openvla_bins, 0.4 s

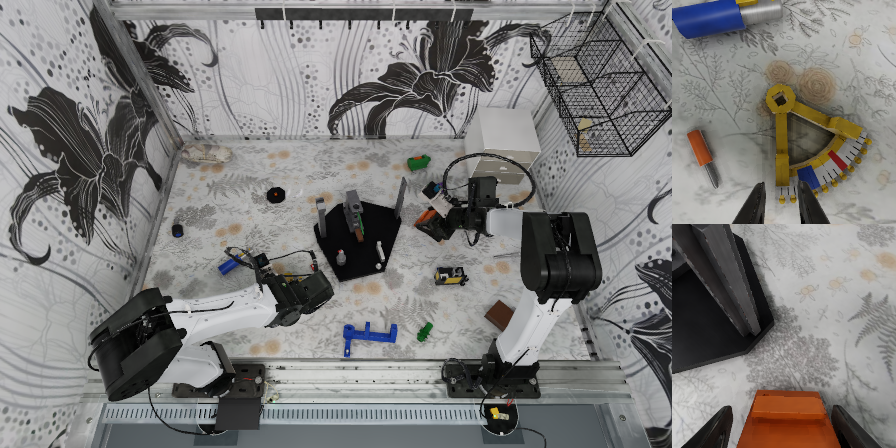R 254 -16 1017, -57 -3 82, 61 -68 40, 69. L -145 177 888, -26 4 96, 87 -42 25, 21. Camera 903, -1 -52 -86

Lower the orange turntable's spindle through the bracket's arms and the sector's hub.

128 128 128 127 127 127 192 128 128 128 128 128 128 60
